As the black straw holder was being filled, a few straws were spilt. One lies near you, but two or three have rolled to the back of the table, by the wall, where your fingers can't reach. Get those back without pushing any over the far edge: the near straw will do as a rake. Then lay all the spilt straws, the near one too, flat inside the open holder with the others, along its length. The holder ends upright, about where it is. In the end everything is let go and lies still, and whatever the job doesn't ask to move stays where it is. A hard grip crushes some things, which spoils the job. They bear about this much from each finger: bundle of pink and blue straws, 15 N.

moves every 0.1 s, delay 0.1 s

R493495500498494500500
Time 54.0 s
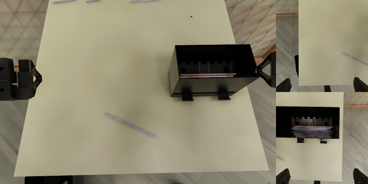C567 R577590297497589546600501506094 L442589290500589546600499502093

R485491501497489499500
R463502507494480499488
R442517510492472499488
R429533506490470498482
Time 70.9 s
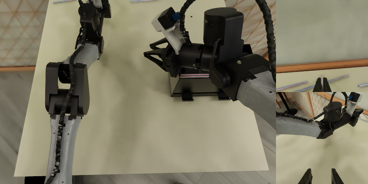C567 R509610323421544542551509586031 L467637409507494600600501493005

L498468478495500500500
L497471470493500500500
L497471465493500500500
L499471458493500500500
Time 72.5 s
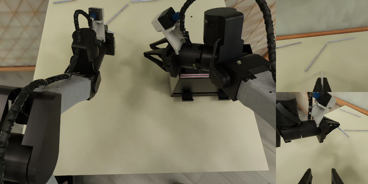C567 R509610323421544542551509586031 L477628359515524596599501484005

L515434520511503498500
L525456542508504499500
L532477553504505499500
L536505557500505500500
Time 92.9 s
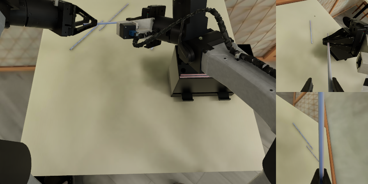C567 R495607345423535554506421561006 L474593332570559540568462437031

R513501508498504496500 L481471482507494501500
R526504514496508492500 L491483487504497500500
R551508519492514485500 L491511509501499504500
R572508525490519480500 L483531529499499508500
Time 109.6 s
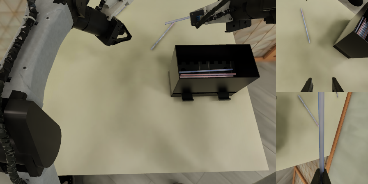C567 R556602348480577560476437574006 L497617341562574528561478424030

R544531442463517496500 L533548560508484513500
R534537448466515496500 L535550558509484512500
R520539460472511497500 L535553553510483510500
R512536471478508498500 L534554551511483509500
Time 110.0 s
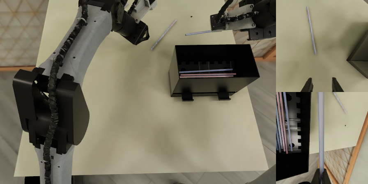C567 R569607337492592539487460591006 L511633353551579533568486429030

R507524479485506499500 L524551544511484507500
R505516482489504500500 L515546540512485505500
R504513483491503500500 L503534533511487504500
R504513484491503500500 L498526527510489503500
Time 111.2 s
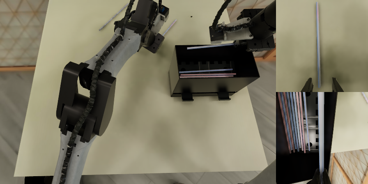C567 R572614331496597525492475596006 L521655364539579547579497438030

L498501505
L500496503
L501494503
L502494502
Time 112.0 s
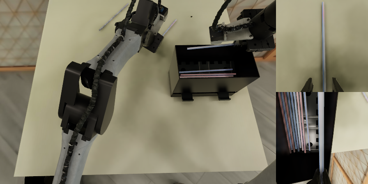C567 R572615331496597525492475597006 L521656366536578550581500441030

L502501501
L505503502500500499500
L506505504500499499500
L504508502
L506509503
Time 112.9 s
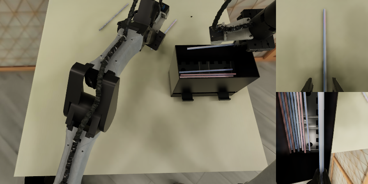C567 R572615331496597525492475597006 L523657369538577552581500442030

L504512500
L504513500
L503513499
L503513499
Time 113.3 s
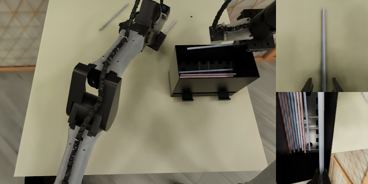C567 R572615331496597525492475597006 L524659370538577552581500442030

L503512498498501501500
L503511499
L503511499
L502513497
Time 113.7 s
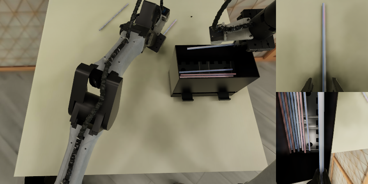C567 R572615331496597525492475597006 L524662370537577551581499442030

L501512497498500502500
L502513498
L502515498
L502516497497501502500
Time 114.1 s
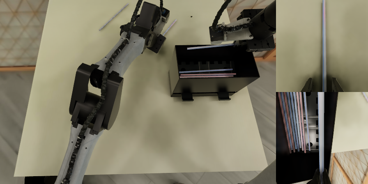C567 R572615331496597525492475597006 L524663371537578551581499442030

L501519496497501502500
L501522494496501502500
L500500500500500500500
hold
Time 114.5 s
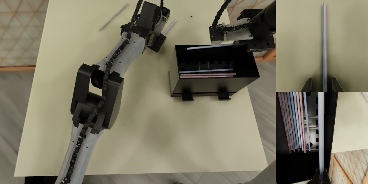C567 R572615331496597525492475597006 L524663372538577552581499442030

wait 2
R500511502 L500501500500500500476
R500523503 L500501500500500500476
R499540503 L500501500500500500488
R499546506503500500500
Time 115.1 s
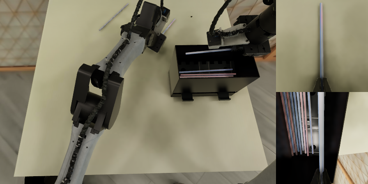C567 R572622329496598520492480598006 L524663372538577552581500442005

R500543509507501500500
R500533513510501500500
R500517516512501500500
R500505517512501500500
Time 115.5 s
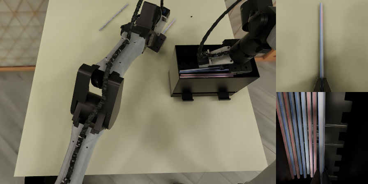C567 R572642327495599515493485599006 L524663372538577552581500442005

R501495517511501500500 L500496500
R501492513509501500500 L500492500501500500500
R500490510508501500500 L499479499501501499500
R500489507506501500500 L498466497501502498500
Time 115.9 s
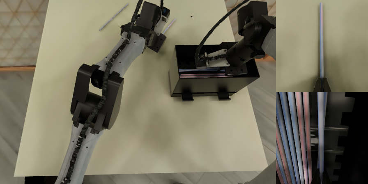C567 R572645329496598519492481598006 L524663372538577552581500442005

R500488505505501500509 L488447489499505497500
R500487505505501500509 L479428480497508495500
R500487505505501500506 L467414471495511493500
R500487504505501500500 L459411464495513492500
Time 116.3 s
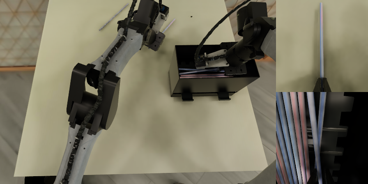C567 R572646329496598520492480598013 L522656369540578548580496440005

R500481504504501500500 L459421454493514492500
R500477503 L463437445491516491500
R500463502 L470447437489516490500
R500448503 L473450433490517489500
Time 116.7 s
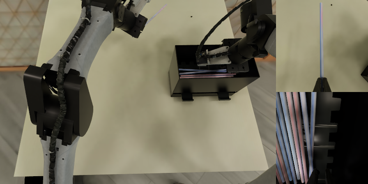C567 R572641331496597524493476597014 L507632361550576541574487434005

R500437500 L475446431491516487500
R500435494 L477440430493515485500
R488446494504495503500 L482443434495513485500
R475457498510490506500 L487449438496511486500
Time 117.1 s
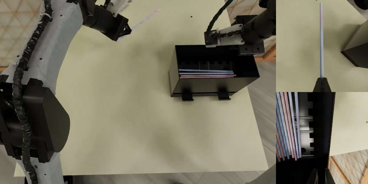C567 R572620335496595532493468594014 L496619346561573530566474429005

R458473505516484508508 L495461448497510488500
R444477516522481510508 L499470458497509490500
R436480523526479511510 L502480469498507492500
R434478529529478512506 L503485477498505494500
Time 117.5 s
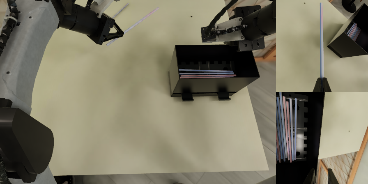C567 R562611334487589543484455588022 L492610335569568525559468426005

R434474527531478512509 L503486481499504495500
R433469523533478513506 L503484483500504496500
R433465516534478513509 L502485484500504496500
R433462511534478514506 L502485484500503496500
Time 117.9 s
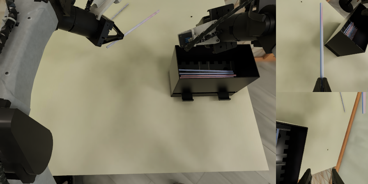C567 R543608338468575558474434570033 L493610333570568523557465426005

R436462505535477514508 L502486487501502497500
R439463500535477514505 L501489491
R452473500531480512500 L501495496
R463480502527483511500 L500502499
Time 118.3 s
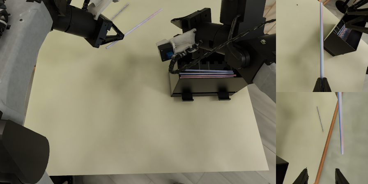C567 R525604336448554566471416545041 L493605330573565522555465424005

R476484505522487508500 L499505501
R484487504518490506500 L499505502
R487485504515492505500 L499504502
R490487503511494503500 L500504502
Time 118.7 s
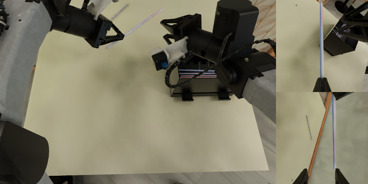C567 R519604336438539568473408529041 L493605329573565522555464424005

R492488503508496502500 L500504502
R494490503506497502500 L500504502
R494492502505497501500 L500504502
R494493502504497501500 L500503502
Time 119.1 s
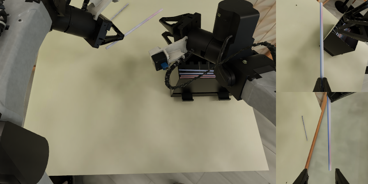C567 R518603336436535568474406524041 L493605329573565522555464424005

R495495501503497501500 L500504502
R496497501502498501500 L500503502
R497499501 L500503502
R498501501 L500503502
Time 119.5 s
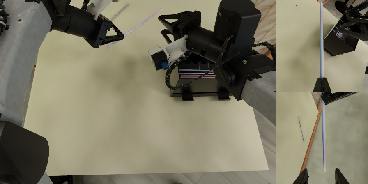C567 R517601336434532568475405520041 L493605329573565522555464424005

R499503501 L500503501
R500504502 L500501501
R501504502
R501503501
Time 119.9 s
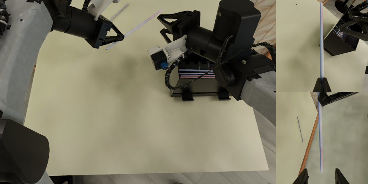C567 R517601336434532568475405520041 L493606329573565521555464424005

hold
hold
hold
hold
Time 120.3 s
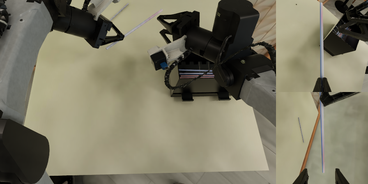C567 R517601337434532568475405520041 L493606330573565522555464424005

hold
R494501506500499499500
R487503512499498498500
R481505517499497498500
R478507518499497498500
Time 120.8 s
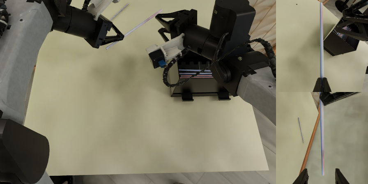C567 R515602339433533567474406520041 L493606330573565522555464424005

R481508515498497498500
R484508514498498499500
R488505511
R490504508
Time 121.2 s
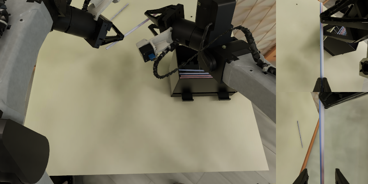C567 R509604344431534564472406520041 L493606330573565522555464424005

R494501504500500499465
R498497501500500499465
R501496501500501500483
R501497501
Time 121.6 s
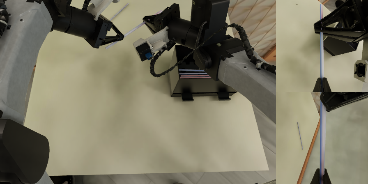C567 R507606345430535563472406521006 L493606330572565522555464424005

R501498501
R501498501
R501498501500501499508
R501498501
R501498501
R501498501
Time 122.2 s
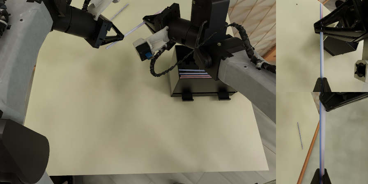C567 R507606345430535563472406521006 L493606330573565522555464424005

hold
hold
hold
L499500500500500500527
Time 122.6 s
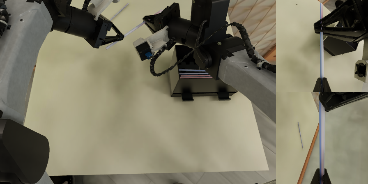C567 R507606345431536563471407521006 L493606330573565522555464424005

L499499500500500500527
L494495498501499500515
L490491497502498500500
L481483494504495500500
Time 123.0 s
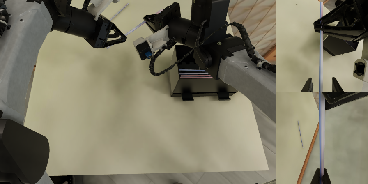C567 R508606345432536564471407521006 L493606330573565522555464425030

L473474491506493500500
R509501502496503499500 L469466487508492500500
R518502506492506498500 L468459486510492500500
R536505510486512495500 L475480511510493501500
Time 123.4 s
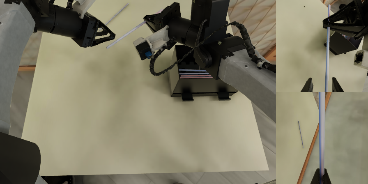C567 R508606345432536564471407522006 L486603329571565528560466427030

R551509511480518493500 L482505537509495503500
R564515507475522491500 L487527559508495504500
R567521499471523490500 L486538572508495505500
R567524487468523490500 L485543573509494505500
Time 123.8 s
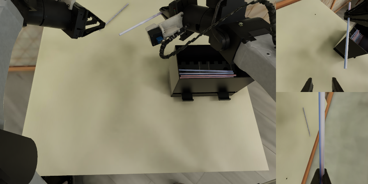C567 R521602350445549568469413538006 L479602339568563538565474429030

R567526479467523490500 L484538572511494506500
R568527470465523490500 L483536570513493506500
R568527463465523490500 L483536569514493506500
R566525455464523490500 L483542566513493505500
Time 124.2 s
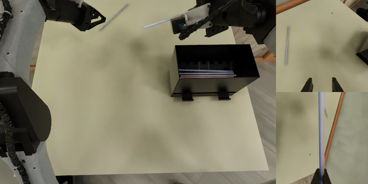C567 R541601347465568564473427563006 L475619359562564545570481431030

R564526448464522490500 L482547564513493505500
R561526441463522490500 L482552560513492505500
R559525436462522490500 L481554556513492505500
R548531443465519491500 L484549544512493504500
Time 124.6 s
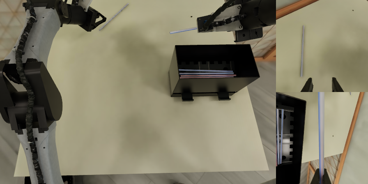C567 R559601335485585550483448584006 L472639376557563553574489434030

R538537451468517493500 L486542536511494504500
R525541464474513495500 L489527525510495503500
R517539475479510496500 L491518518508497502500
R511532482485507498500 L493509512506498501500
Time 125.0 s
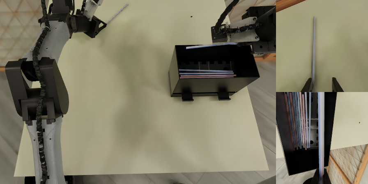C567 R569606325497595531492469595006 L469654385553561559577495436030

R508525486488505499500 L494507508504498501500
R506519489491504500500 L494506506503498501500
R505516490492504500500 L494506504
R505516490492504500500 L495508503
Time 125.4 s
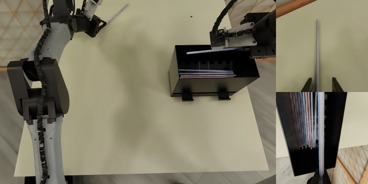C567 R571609323499596527494473596006 L469654387552559562577499437030

R505516490492503500500 L495508502
R504514492493503500500 L495506502
R503510495495502500500 L496506501
R501505497497501500500 L498505500
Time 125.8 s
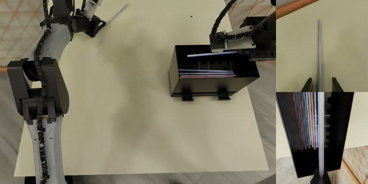C567 R572613322500598522496478597006 L468654387551558563578500437030

R500501498 L500504499
hold
hold
L501498500
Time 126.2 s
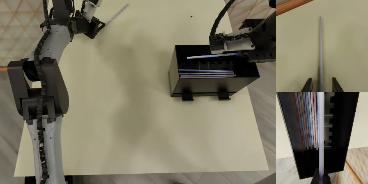C567 R572613321500598520497480598006 L467656387550559563578499438030

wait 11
L503500502
L506501503
L507502505499499500500
L508503505
L507505503
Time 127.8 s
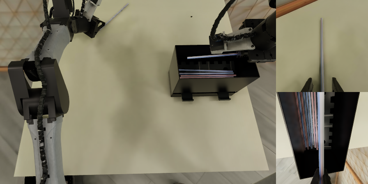C567 R572613321500598520497480598006 L467655388550558564579500438030

L508507503
L506507505500499500500
L506507507
L505509505
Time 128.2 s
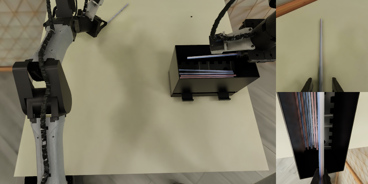C567 R572613321500598520497480598006 L469657389550559564579499439030

L505508506
L505507506501501500500
L504505507
L504506505
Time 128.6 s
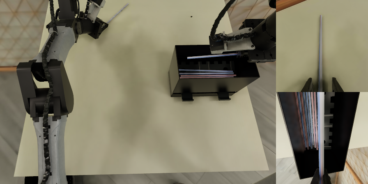C567 R572613321500598520497480598006 L470660390550559563579499439030

L504508501
L504508500499501500500
L504510501
L504512501
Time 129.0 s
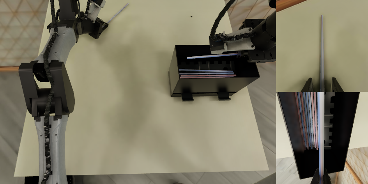C567 R572613321500598520497480598006 L470661391550559564579499439030

L504512500
L504512499499501500500
L504515499
L504516499498501500500
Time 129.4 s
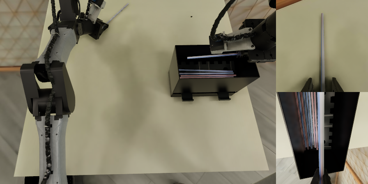C567 R572613321500598520497480598006 L470662391550559564579499439030

L504519498
L504522497496500500500
L504523496496500500500
L504526496495500500500
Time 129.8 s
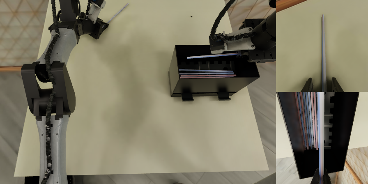C567 R572613321500598520497480598006 L470662392550558565579500439030

L504529495494500500500
L504530494494500500500
L500500500500500500500
L500500500
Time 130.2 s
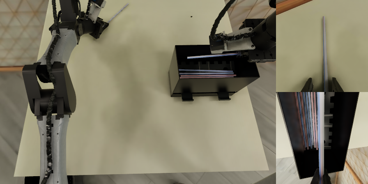C567 R572613321500598520497480598006 L470662393550556566579501438030

hold
hold
R500512500497500500500 L500501500500500500476
R500524500494500500500 L500502500500500500476
R500544499488500499500 L500502499500500500489
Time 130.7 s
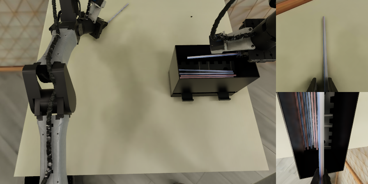C567 R572614321500598520497480598006 L470662393550556566579501438012

R500562496483500499500 L500502499
R500566496483499498500
R499561496486499498500
R499544497492499499500
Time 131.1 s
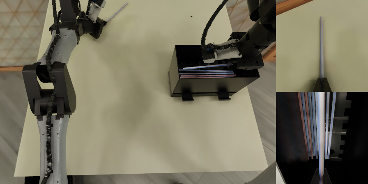C567 R572630321501600505497495600006 L470662393550556566579501438006

R499532498496500499500 L500502499
R499521498 L500497499
R498517498 L500493498
R498513497 L501479496499500499500
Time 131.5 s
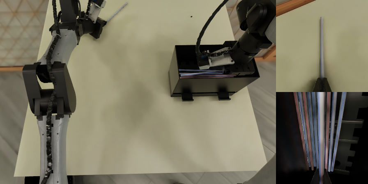C567 R573638321501600502497498600006 L470662394550555566579502438006

R498511495497499500500 L501466494499499497500
R498510494497500500514 L503446481495500494500
R498510494496500500509 L506425470493501491500
R498510493496499500500 L509409460492503488500
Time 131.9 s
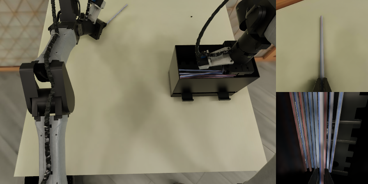C567 R573639322501600503497497600011 L470662391551558564579498439006

R498510493496499500500 L511401454492505486500
R498501494496500500500 L511408446491506485500
R499491496 L510422440488506485500
R499469498503500500500 L511436433485505485500
